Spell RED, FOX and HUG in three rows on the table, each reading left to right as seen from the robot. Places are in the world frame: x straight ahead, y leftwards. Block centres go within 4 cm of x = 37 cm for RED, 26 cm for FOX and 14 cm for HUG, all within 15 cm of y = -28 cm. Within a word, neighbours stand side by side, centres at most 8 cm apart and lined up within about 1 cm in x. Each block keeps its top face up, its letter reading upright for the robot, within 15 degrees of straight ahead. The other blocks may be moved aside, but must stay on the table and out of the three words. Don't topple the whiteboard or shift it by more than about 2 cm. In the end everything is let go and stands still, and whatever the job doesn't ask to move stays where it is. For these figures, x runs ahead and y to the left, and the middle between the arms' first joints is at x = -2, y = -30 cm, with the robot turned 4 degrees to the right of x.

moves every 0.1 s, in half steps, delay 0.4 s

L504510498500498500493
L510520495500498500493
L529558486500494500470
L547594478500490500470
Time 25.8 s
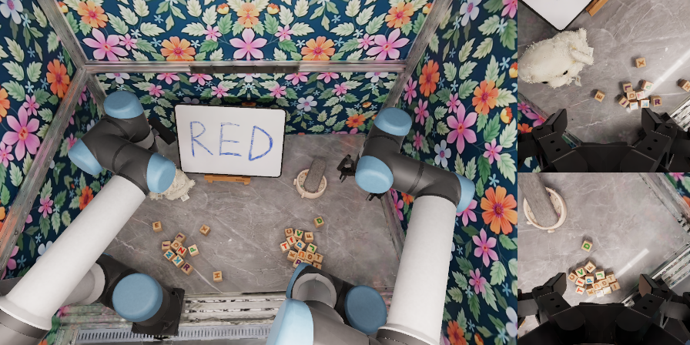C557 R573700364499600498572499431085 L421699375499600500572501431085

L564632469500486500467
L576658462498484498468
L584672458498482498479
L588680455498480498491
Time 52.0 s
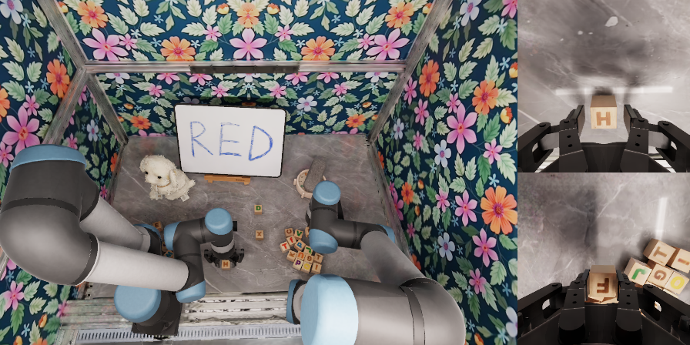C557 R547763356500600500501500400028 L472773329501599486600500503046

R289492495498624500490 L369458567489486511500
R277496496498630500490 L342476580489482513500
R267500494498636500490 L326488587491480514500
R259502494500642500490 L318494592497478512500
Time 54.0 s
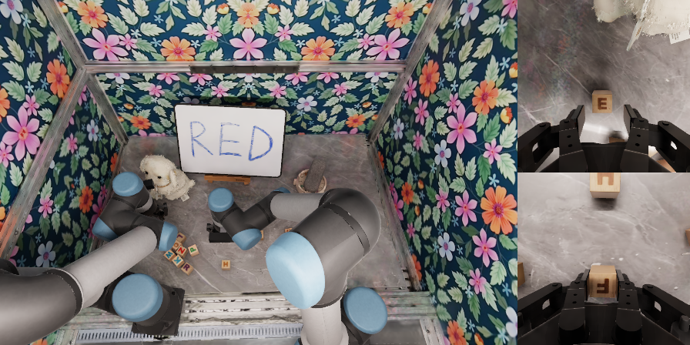C557 R471775356499600501400499497027 L404762366498600506595500531046

R502504498500500500505
R502504498
R502504498
R502502498
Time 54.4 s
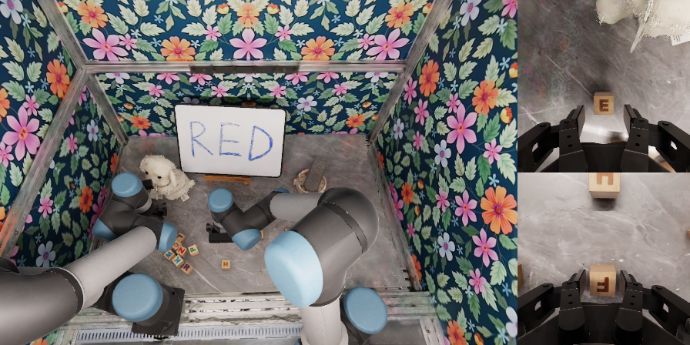C557 R471776356500600500400500498043 L404763366498600507595500531046

hold
hold
hold
hold
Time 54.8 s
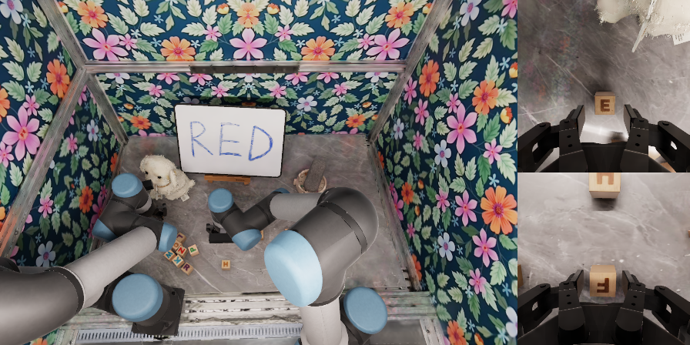C557 R471776356500600500400500498046 L403763366498600507595500531046

R500482500 L500506498
R500466500 L502514498
R502426500500498500500 L502538498
R502392500 L502560498500502500500
R523392489496472502500 L502570498
R543402478494448504500 L502574498
R574432462490414507500 L502558498
R599456449489386511500 L502544498
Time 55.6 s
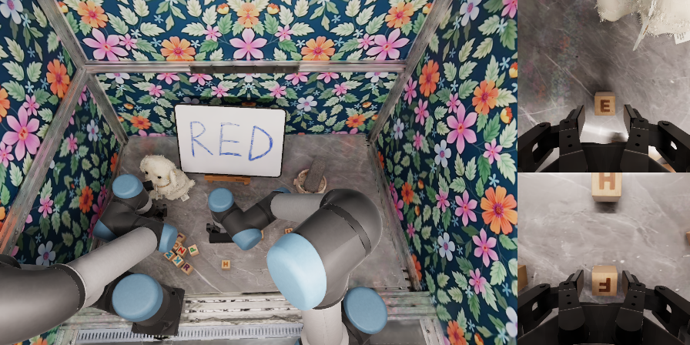C557 R472773356500600500400500498046 L403765365498600507595500531046

R619476438489368515500 L500528498
R629486431489356519500 L500518498
R635492429489350521500 L500510500500500500460
R636496427489348525500 L500504500500500500460
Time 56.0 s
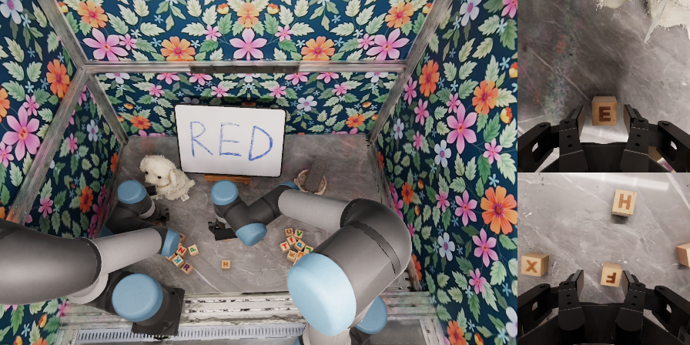C557 R478761352499600497404498473046 L404774365498600507595500530046

R640496425491344528500 L500494500500500500460
R644498420492340530500 L500488500
R648498418492334534500 L500460500500500500466
R652498414494330538500 L500434500500500500472
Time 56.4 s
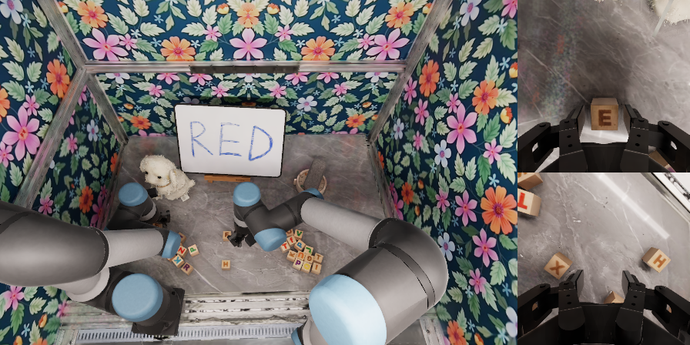C557 R490760346496600491428491431046 L404776365498600507595500530046

R656498412494324544500 L500422502500500500472
R661498408496320548500 L500418502500500500472
R665502405497316554500 L500436502
R669504401499310558500 L500456502
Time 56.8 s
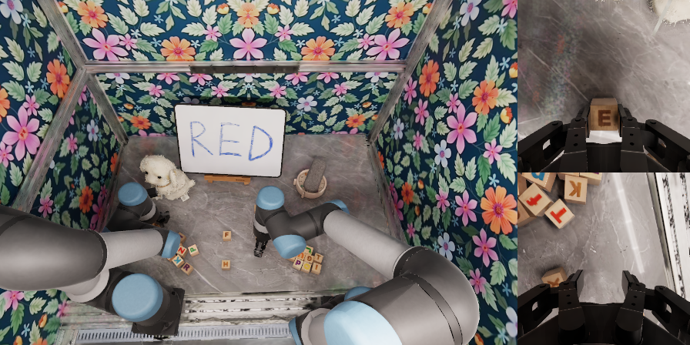C557 R505759338494599485476484404046 L404774365498600507595500530028

R661514406499320558500 L500474502
R653524408501328558500 L500486502
R630526419501352552500 L500492502
R609528430500374546500 L500494502
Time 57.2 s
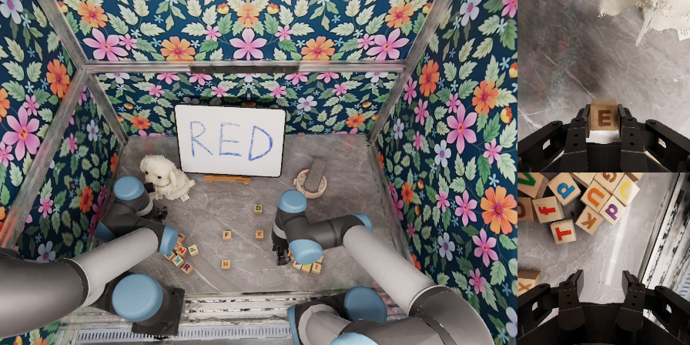C557 R518759331491597479527482406046 L404766365498600506595500530028

R583526444500400538500 L500498502
R558520457502426530500
R536514470501452520500
R519508483501474512500
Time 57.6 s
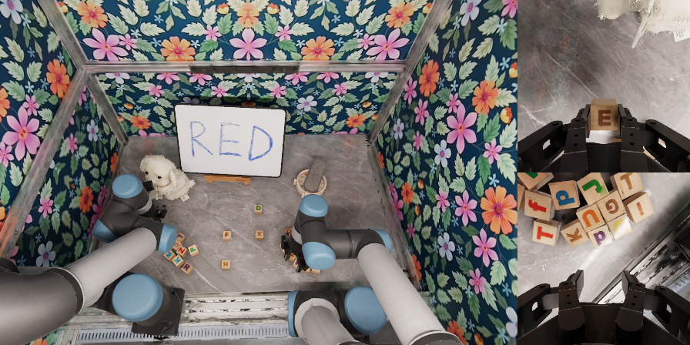C557 R531760325489596473569488429046 L404763365498600506595500530028

R510504491500488506500
R506502496500494502500
hold
hold
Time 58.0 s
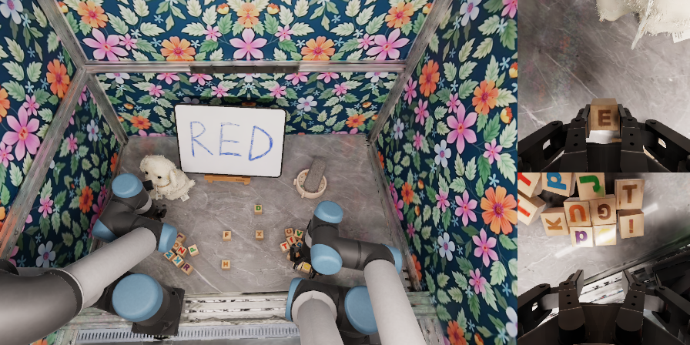C557 R539762319486594469590498456046 L404763365498600506595500530028

hold
hold
hold
hold
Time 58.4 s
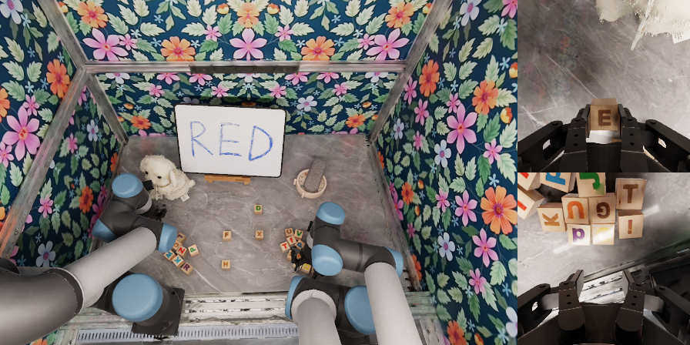C557 R540763318486594469591500459046 L404763365498600507595500530028

R500506502 L512496501500502500490
R500516504500498500500 L524492505
R500540504 L573482516500508500490
R500562504500496500500 L616472528500512500490
R500570502 L658472538500516500490
R500574502 L689474546500518500490
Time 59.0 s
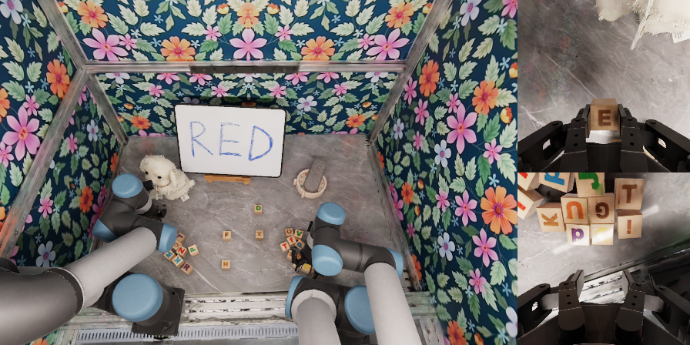C557 R540763318486594469591500459046 L404763365498600507595500530028

R500558500 L707482549502520500490
R498544498 L715488551502520500490
R500526502 L721492551502522500490
R502516508 L723494551500522498490
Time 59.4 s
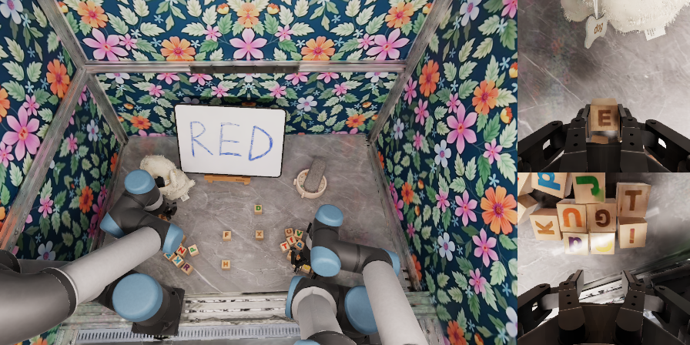C557 R540770319487594469592500460046 L418761369498600506597500525028

R507508522 L725496550500522498490
R514504531 L725498552500522498490
R518502543 L721508551500520500490
R521500549 L715520549500520500490
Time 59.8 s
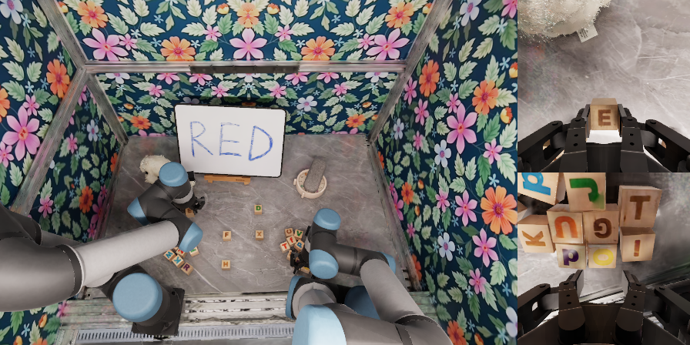C557 R541775319487594469592500460046 L443759375499600507599500516028

R518500543 L672548539502516500490
R514500537 L632574529502512500490
R509502526 L585586520502508498490
R507502518 L551588511
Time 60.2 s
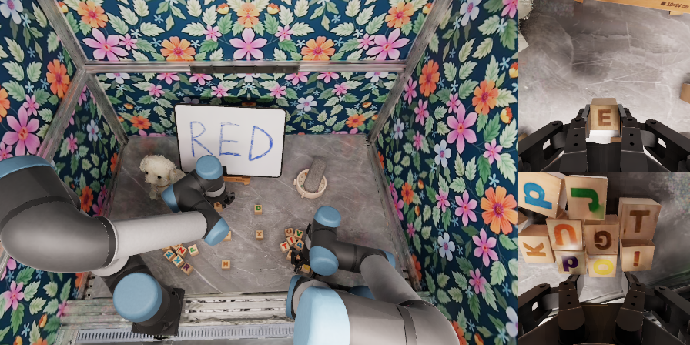C557 R542775322487594468592500461046 L466760380499600506600500509028

R505500512500498500460 L528570507
R502498508500498500460 L516550503
R502492506500498500460 L508532502
R500486504 L504518500
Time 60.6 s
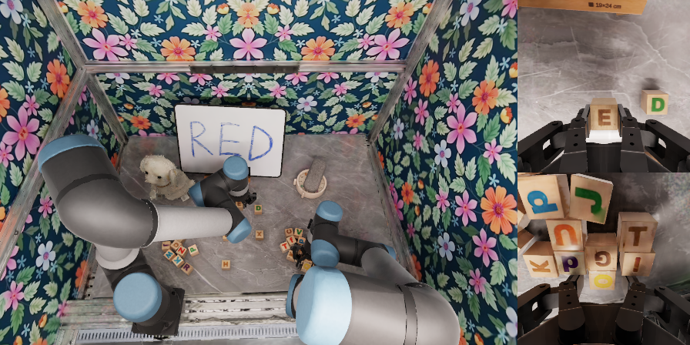C557 R543776326487594468592500461046 L484768384500600507600500503028

R500460504500500500463 L502512500500500500518
R500434502502500500473 L502508500500500500518
R500424502502500500473 L502504498500500500518
R500420502502500500473 L502504498500500500518
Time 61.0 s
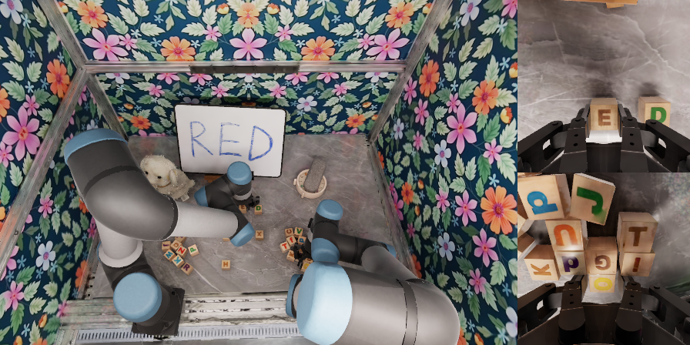C557 R544775327487594468592500461027 L485774385501600507600499502028

R500438502 L502502498500500500515
R500458500
R500476500
R500486502
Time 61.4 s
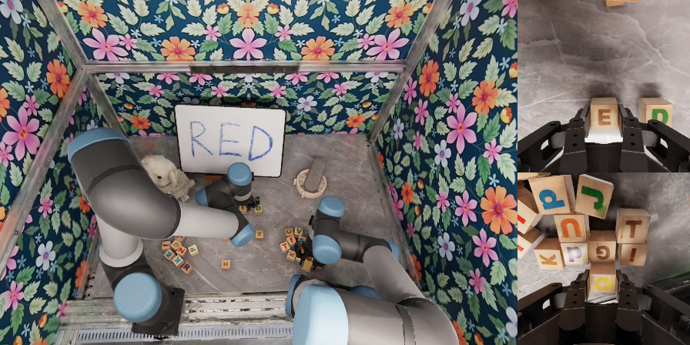C557 R544768327487594468592500461027 L485775385501600507600499502044

R500494502
R500496502
hold
hold
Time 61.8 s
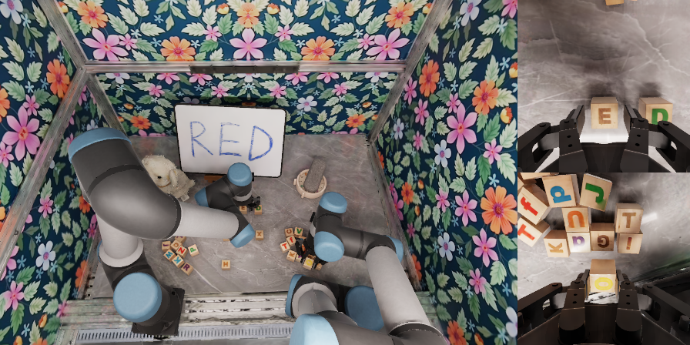C557 R544764327487594468592500461027 L486775384501600507600499502046

hold
hold
hold
R490498505500506500490 L500482502
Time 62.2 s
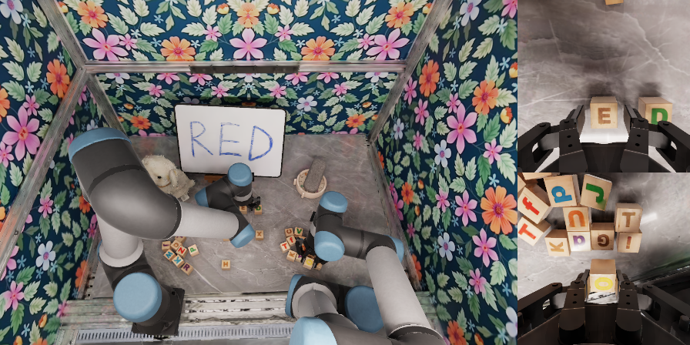C557 R544763327487594469592500461027 L486775384501600507600499502046

R479494511500510500490 L500464502
R440486531504534498490 L498428498500498502500
R402478549506554496490 L496394496500496502500
R363478567508576494490 L472396465502476508500
R336478579508590494490 L449410435505458514500
R318486586506600496490 L418438394509432522506
R306490590504604500490 L393462363513414527506
R302496590500608504490 L374480342520402531506
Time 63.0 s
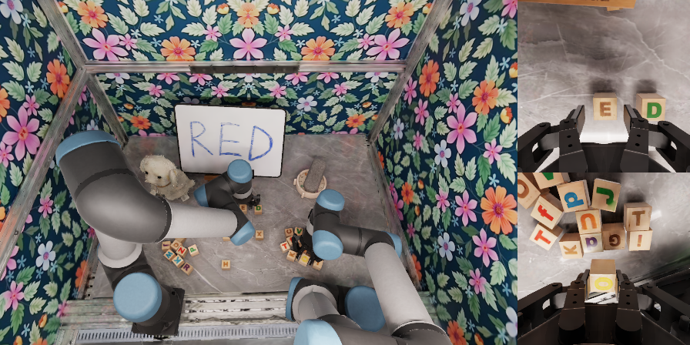C557 R538761331484595472587500451027 L485769384500600507600500503046

R301498592498608508490 L363490331526394533506
R308516586497604510490 L357494325532392534500
R318530582497598512490 L355496323538392534500
R357558561497576510490 L353500323544394534500
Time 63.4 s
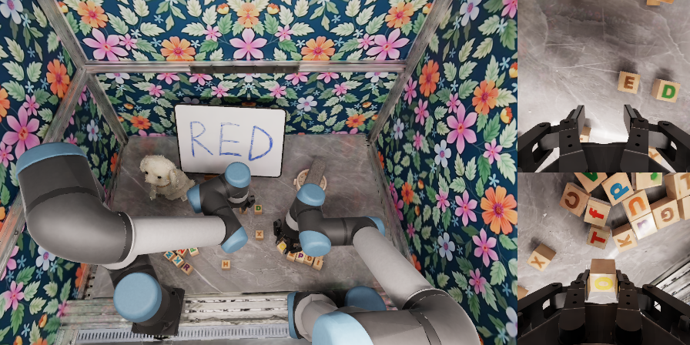C557 R515759343477596484556500417027 L475760370488599508594509532050

R394580544496554508490 L353502323548394534500
R433588523496534506490 L361512339550404531500
R463588512498518504490 L372520352547412528500
R480568503498508502490 L398522385541432522500
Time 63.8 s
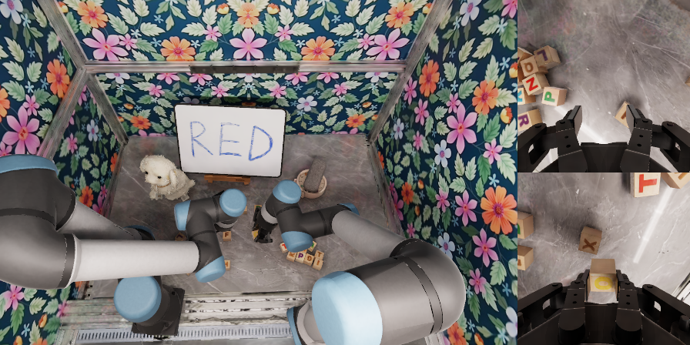C557 R496760352469595494521501402027 L461759352472595510574515566051

R490550499 L422522418531450516500
R496534494 L449516451521468511500
R498522494 L471510473512482505500
R500516492498500500519 L485504487506492504500
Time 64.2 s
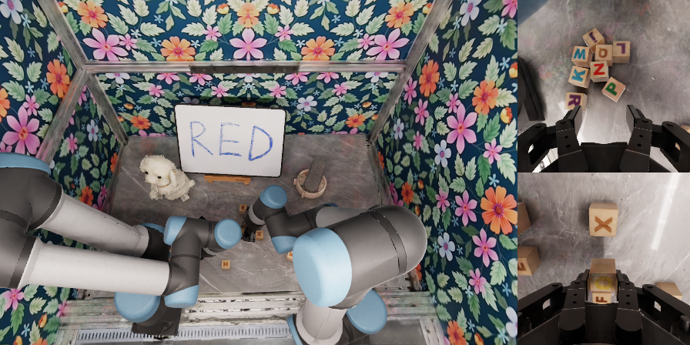C557 R486770357466594499503500400027 L447760333456589512543508590051

R500512492498500500519 L494502494
R500508492498500500519 L496500498
R500506492500500498519
R500506494500500498518
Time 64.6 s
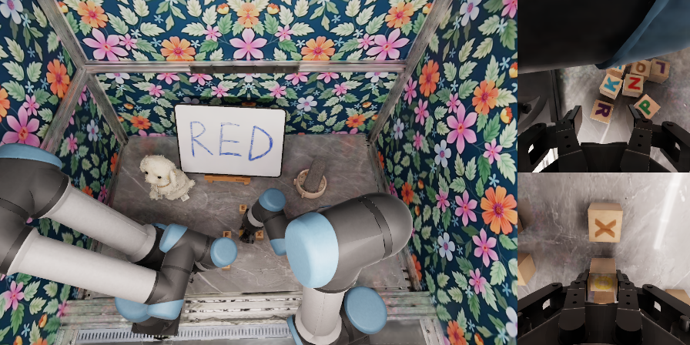C557 R485774358466594500502500400027 L439762326449585514527500596051

R500506494
R500504496
R500502496
hold
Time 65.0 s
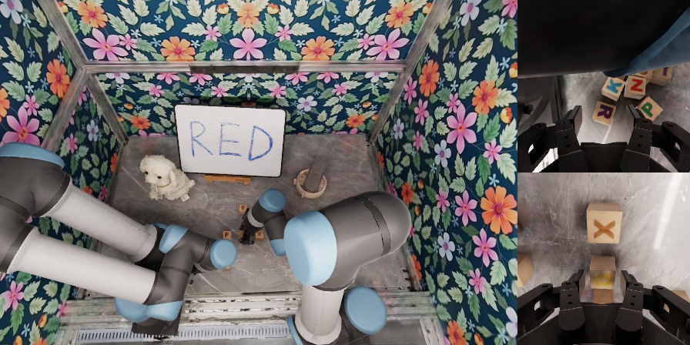C557 R485775357466594499502500400046 L439762325449585514526500597051

hold
hold
hold
hold
